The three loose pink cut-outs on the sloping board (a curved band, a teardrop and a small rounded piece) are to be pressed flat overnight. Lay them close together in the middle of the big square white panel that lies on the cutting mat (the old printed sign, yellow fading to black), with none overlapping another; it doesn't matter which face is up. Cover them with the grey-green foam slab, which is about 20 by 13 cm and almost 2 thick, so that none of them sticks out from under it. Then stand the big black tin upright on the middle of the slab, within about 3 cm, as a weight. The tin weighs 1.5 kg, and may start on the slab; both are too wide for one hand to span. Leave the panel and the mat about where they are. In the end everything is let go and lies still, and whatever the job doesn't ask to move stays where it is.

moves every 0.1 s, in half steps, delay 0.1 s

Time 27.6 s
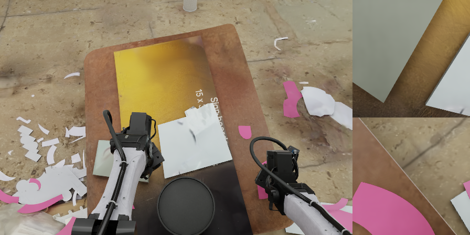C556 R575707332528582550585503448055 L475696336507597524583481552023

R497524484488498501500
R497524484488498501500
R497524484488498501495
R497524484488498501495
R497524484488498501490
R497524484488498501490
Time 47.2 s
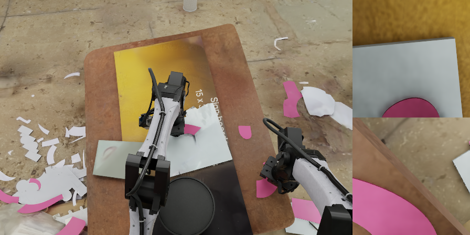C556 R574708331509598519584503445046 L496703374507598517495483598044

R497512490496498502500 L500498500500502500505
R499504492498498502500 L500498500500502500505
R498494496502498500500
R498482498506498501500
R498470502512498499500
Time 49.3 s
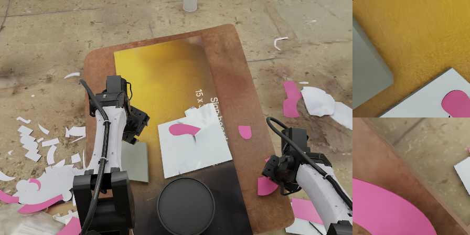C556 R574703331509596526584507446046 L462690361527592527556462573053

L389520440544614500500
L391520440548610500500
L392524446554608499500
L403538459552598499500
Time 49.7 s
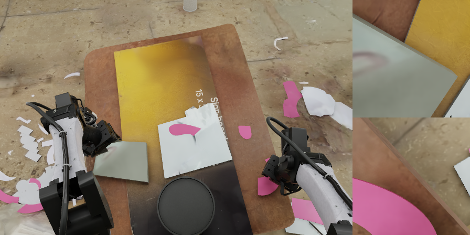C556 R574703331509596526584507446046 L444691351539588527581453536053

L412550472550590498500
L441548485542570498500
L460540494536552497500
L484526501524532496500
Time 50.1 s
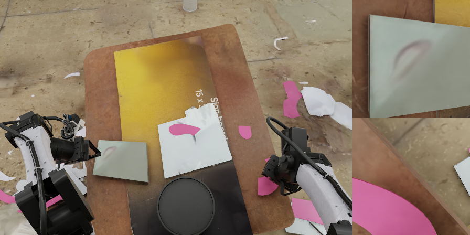C556 R574703331509596526584507446046 L429696345550583526586450493053

L494518503514518495500
L498516504509508493500
L498520502503502492500
L498522500501500490500
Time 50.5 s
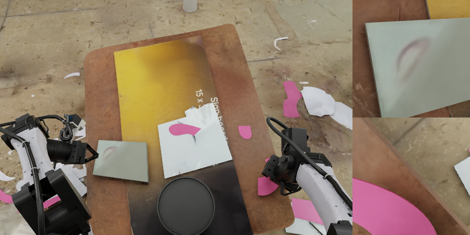C556 R574703331509596526584507446046 L428696346552581527586453478053

L498522500499498490500
L496518500499498492500
L498510500
hold
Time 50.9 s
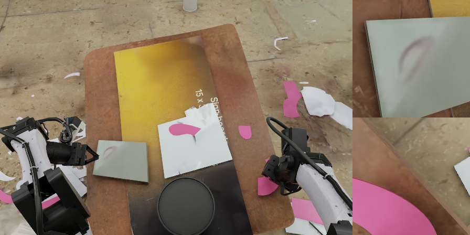C556 R574703331509596526584507446046 L428699345555579527584450479053

hold
hold
hold
R485484507500506502500
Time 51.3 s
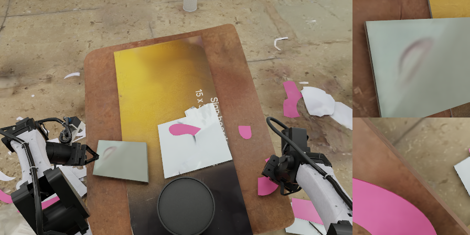C556 R574703331509596526584507446046 L428699346555579528583449479053

R469468511500512504500
R437454533499522506500
R409450550501532508500
R388466566499542508500
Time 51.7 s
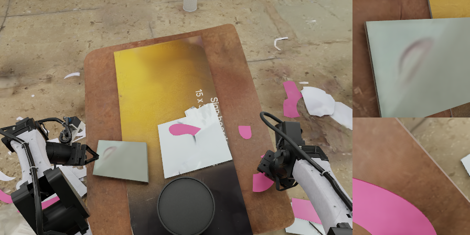C556 R567697333507596526582509444046 L428699346555579528583449479053

R379488570495552510500
R375500571493558509500
R377504574493560507500
R383506574495558506500
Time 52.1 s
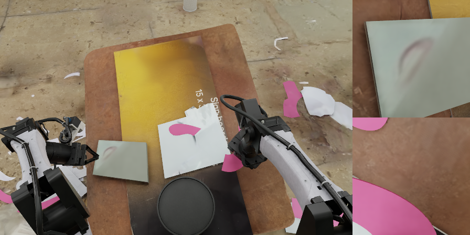C556 R542691346505598521569512428046 L428699346555579528583449479053

R389512573497556506500
R410518560498550504500
R427524550498544502500
R453526534496534500500
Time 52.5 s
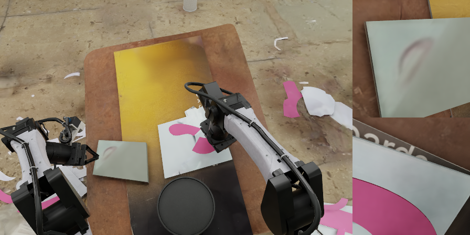C556 R524691357505598519551514415046 L428699346555579528583449479053

R468528525496526498500
R485528513496516496500
R493526505497510494500
R500524500497506494500
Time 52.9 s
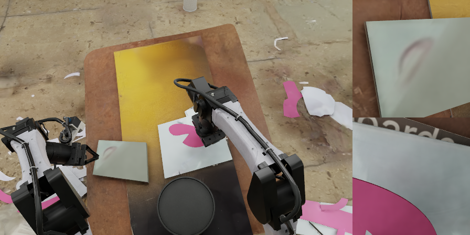C556 R520692360505598518543515411046 L428699346555579528583449479053

R500522500497504494500
R500524498497504492500
R500524498497504492500
R500520498497502494500
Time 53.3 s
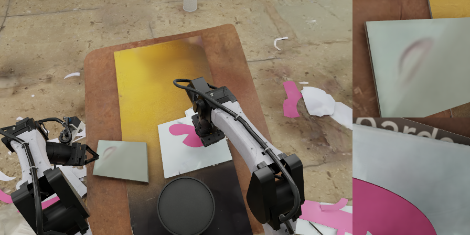C556 R520692360506598518542514410046 L428699346555579528583449479053

R502514498
R502504500
hold
hold
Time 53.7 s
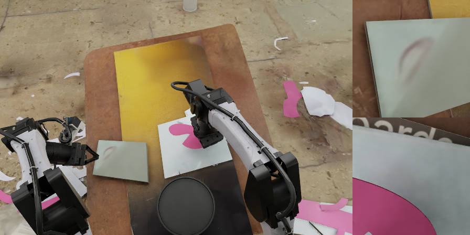C556 R521694360509598517541512410046 L428699346555579528583449479053

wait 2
R497512506500496500500
R497524510498492498500
R497522508498492500500
R497524508
R497520508
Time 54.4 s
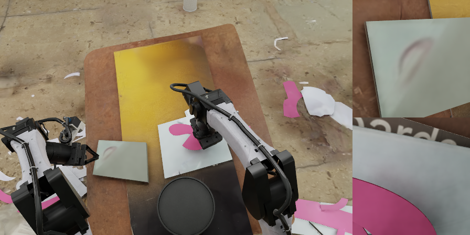C556 R520698361509598517543511410046 L428699346555579528583449479053

R500524504
R502530496
R505536492
R505538492494498497500
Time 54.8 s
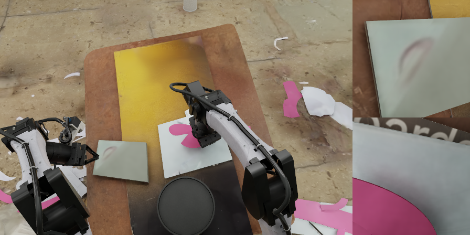C556 R519699363508598519543514411046 L428699346555579528584449479053

R505536492
R505532490
R505526490
R505520490
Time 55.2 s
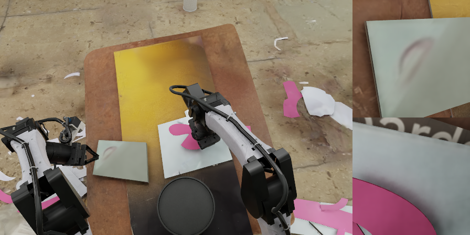C556 R519702363508598518543513411046 L428699346555579527584449479053

R505518492
R505518492
R505518492
R505514492
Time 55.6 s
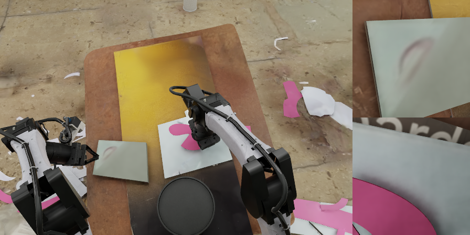C556 R519702363508598518543512411046 L428699346555579527584449479053

R504508496
hold
hold
hold
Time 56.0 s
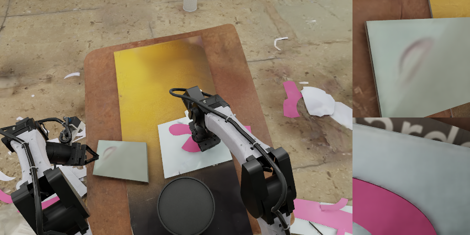C556 R520704362509598517544511411046 L428699346555579527584449479053

R502500500500500500514
R500498500500500500505
hold
hold
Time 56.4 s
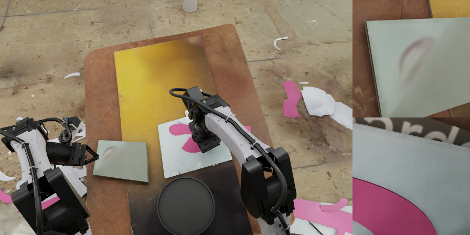C556 R520704362509598516544511411052 L428699346555579527584449479053

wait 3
R500488502504500502500
R500478502506500503500
R500464504508500505500
R498448504512500505500
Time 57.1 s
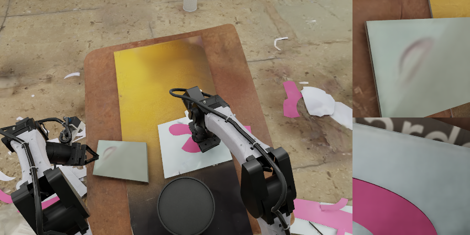C556 R520704362509598517544511411052 L428699346555579527584449479053

R497432506515500507500
R497416506519500510500
R511420507516488505500
R524434506512476499500
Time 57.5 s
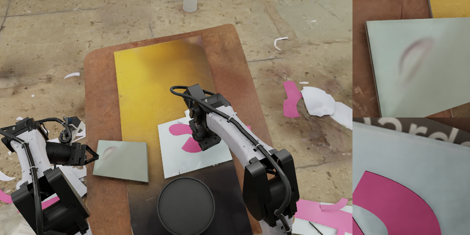C556 R520699363507598520545515412052 L428699346555579527584449479053

R549446508505452490500
R575448511501434484500
R595440514500414480507
R601432515500400478507
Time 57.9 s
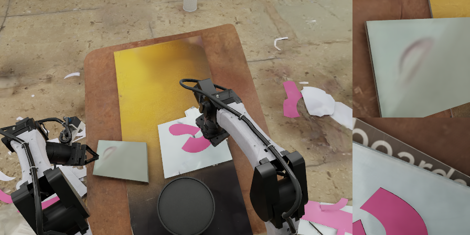C556 R530695365508597521567510426055 L428699346555579527584449479053

R601430517500390476507
R598430523502384476500
R586436526504390478500
R576444527504396480500
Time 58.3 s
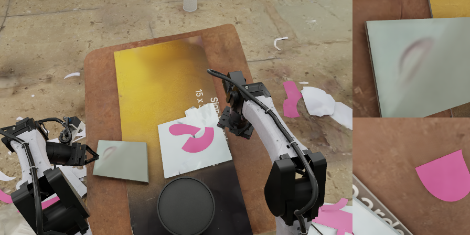C556 R547693367510598519592498462061 L428699346555579527584449479053

R550456520505418486500
R528468519507436491500
R509474513506460497500
R499474508506476501500
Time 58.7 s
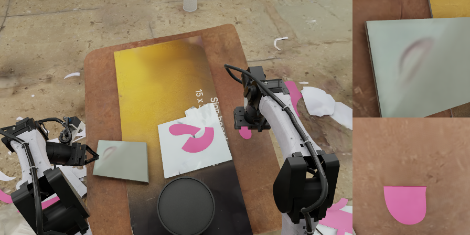C556 R557691370511597521599489502061 L428699346555579527584449479053

R495474506506488503500
R497474506508494505500
R497474506508498505500
R497474506508498505500
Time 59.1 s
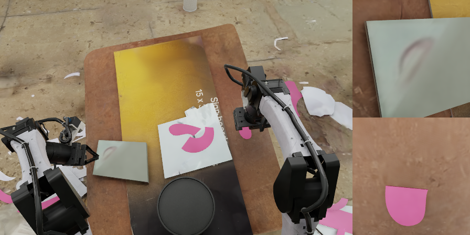C556 R557691369510597521599488507061 L428699346555579527584449479053

R497474506508500505500
R499474506508500503500
R499476506508500503500
R499480506506500503500
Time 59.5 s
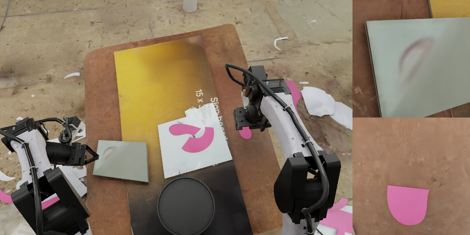C556 R556689370508597523599490507061 L428699346555579527584449479053

R500488504
R500496502
hold
hold
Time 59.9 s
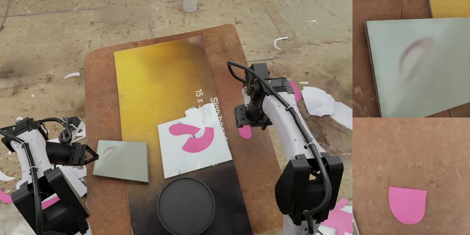C556 R556687371508597525599490507061 L428699346555579527584449479053

R501524506500504500500
R501544510500506500500
R501550506498508500500
R503566490490506499500
R503568490488506499500
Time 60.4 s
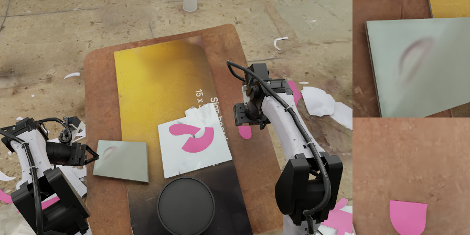C556 R556689374507595529599491506061 L428699346555579527584449479053

R503570488488504499500
R503570490488504499500
R503570486486504499500
R503568486486504499500
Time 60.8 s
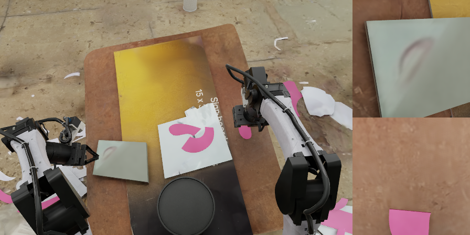C556 R556692375507595531599491505061 L428699346555579527584449479053

R503570486486504499500
R503574484486504499500
R503574484484504499500
R504570482484504499500
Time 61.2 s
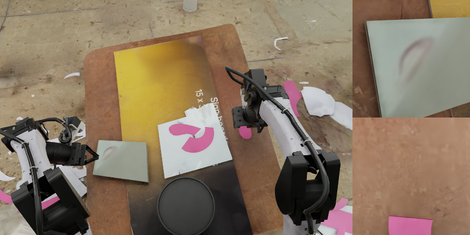C556 R556694375507595531599491505061 L428699346555579527584449479053

R503564484484504499500
R504562482484504499500
R504560482484504499500
R504560482484504499500
